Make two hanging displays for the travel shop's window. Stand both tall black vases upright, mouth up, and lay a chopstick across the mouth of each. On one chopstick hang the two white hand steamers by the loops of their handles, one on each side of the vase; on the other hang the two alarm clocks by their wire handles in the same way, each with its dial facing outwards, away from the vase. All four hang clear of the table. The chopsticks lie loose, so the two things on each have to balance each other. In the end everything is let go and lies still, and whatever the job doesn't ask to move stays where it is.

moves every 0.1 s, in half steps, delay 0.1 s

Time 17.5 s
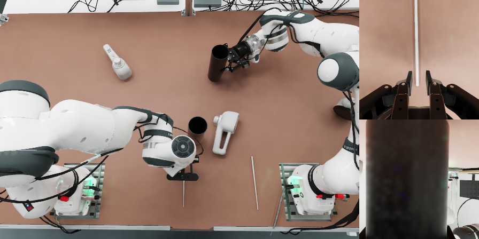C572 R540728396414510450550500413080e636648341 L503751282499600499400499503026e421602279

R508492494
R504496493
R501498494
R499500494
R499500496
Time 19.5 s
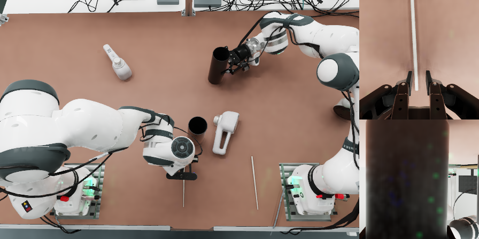C572 R541730394414507449551498414080e636650342 L502757283500600500400500505026e424605281

R501518513 L507520496498494500500
R501518513 L507516496500494502500
R501518513 L507514496500494502500
R500516510 L507512496500494502500
R500514508504500499514 L505512495500494502474
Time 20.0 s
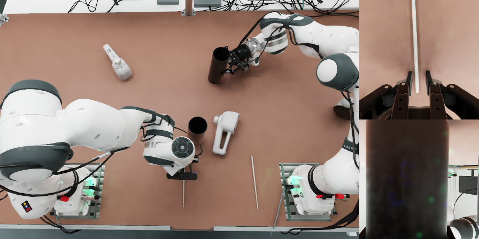C572 R541731394414507450550499414080e636651342 L503759283500600500400500505026e425606282

R499512504502498499509 L503512497500496502474
R498508500502498499509 L500508498500498502476
R499508498500498498507 L500504500500498500493
R499514494 L498504500500498500495
R502518490 L496504499500500502495
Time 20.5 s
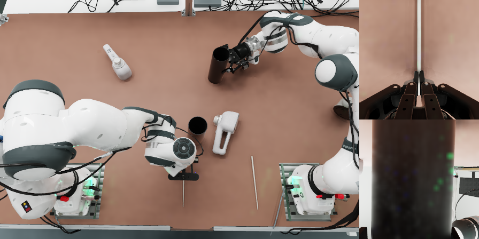C572 R541730396414507450550501414089e636652342 L504760283500600500400500502005e426606282

R502516492 L496504499500500502495
R503514495 L496504499
R503510497 L496504499
R504506499 L496504499
R502504500 L496504499
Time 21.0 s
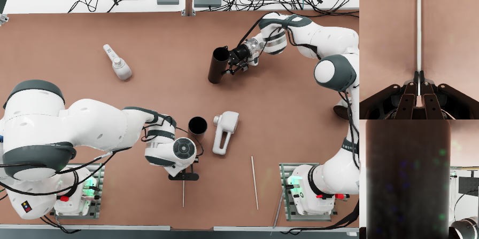C572 R541732395414507449551500414089e636653342 L504760283500600500400500502005e427607282

L496504499
L496504499
L496504499
L496504499
L496504499
L496504499
L496504499
L496504499
R513498507 L498492500
R524496512 L498482500
R539494519 L498470500
R547490526 L500458500
R561486531 L500444498500494498495
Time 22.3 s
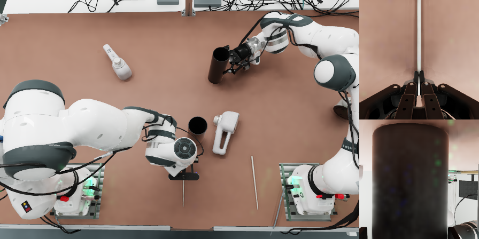C572 R544733397414510450550500414089e636653342 L504759283499600500400499502005e426606282

R572482536497498505500 L498430500500490498495
R577462539499496504500 L494416501500478498495
R579446539501494504500 L490406500499470498495
R568408535506488501500 L488394499499460498495
R557376530509482498500 L484388500499454498495
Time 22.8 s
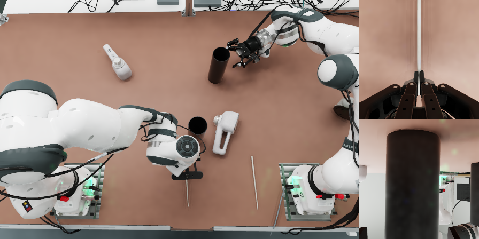C572 R556728404415513449552501414089e640653342 L506752284499600500400499492005e423603280

R546346515514476495460 L480384499500446500495
R539324501519474490460 L476382498500442500495
R540334454521472489460 L476382498500440498495
R542352411522472487460 L478382497500440498495
R541394360522470487469 L478386497499440498495
